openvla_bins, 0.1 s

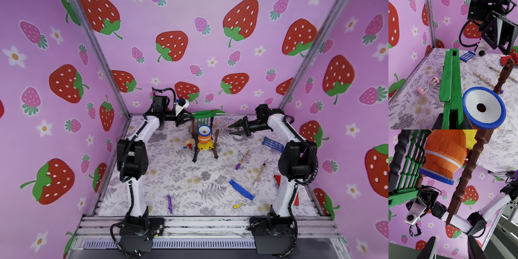R 191 2 813, -96 18 23, 11 95 -30, 32. L -14 -69 861, 96 3 29, 17 76 -63, 18. Camera 882, -1 -64 -77

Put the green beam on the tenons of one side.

128 128 128 128 128 128 90 128 128 128 128 128 128 0
